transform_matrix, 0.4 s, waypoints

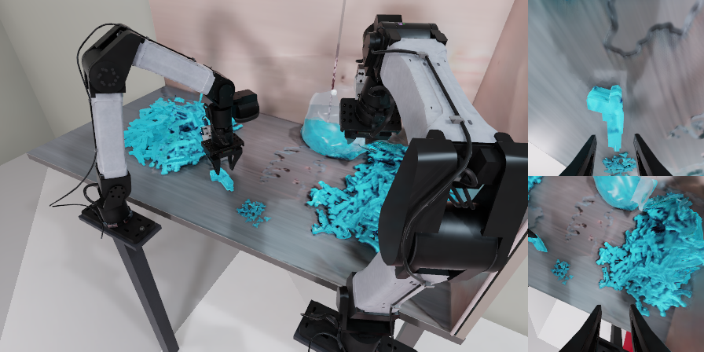R 258 -189 268, 44 21 -87, 42 -91 -1, 33. L 269 166 56, -2 1 -100, 88 -47 -2, 42. Camera -314 -297 602, 68 39 -62, 50 -87 0
right matrix: 0.790 0.422 0.445 0.258 0.365 -0.907 0.212 -0.189 0.493 -0.006 -0.870 0.268; gripper: 0.033
left matrix: 0.474 0.880 -0.018 0.269 0.880 -0.474 0.011 0.166 0.002 -0.021 -1.000 0.056; gripper: 0.042

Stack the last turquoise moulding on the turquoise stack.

right matrix: 0.790 0.422 0.444 0.257 0.365 -0.907 0.212 -0.189 0.492 -0.006 -0.870 0.268; gripper: 0.034
left matrix: 0.476 0.880 -0.001 0.258 0.880 -0.476 0.002 0.148 0.002 -0.002 -1.000 0.117; gripper: 0.043
